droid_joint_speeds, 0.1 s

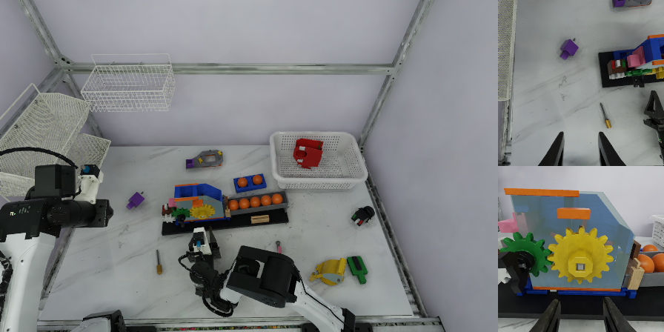R joints 71 135 58 75 64 -1, 297 90 72, 99 12 -1, 12 -99 5, 41. L joints 7 64 80 -74 4 5, 251 325 269, 52 0 -85, 0 -100 1, 31. Camera -120 -41 891, 65 -2 -76, -2 -100 1

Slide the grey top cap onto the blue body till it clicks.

[0.00, 0.01, 0.00, 0.01, -0.01, 0.00, 0.55, 0.00, 0.00, 0.00, 0.00, 0.00, 0.00, 0.67]
